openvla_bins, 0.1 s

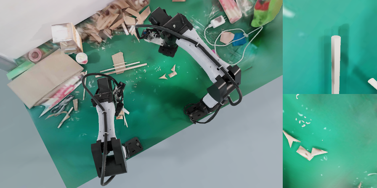R 111 -186 1059, 1 11 99, 35 -93 10, 40. L -135 63 1205, 2 16 99, 89 44 -8, 6. Camera 1225, 0 -10 -99

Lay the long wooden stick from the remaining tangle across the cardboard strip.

128 128 128 128 128 128 112 128 128 121 128 128 128 0
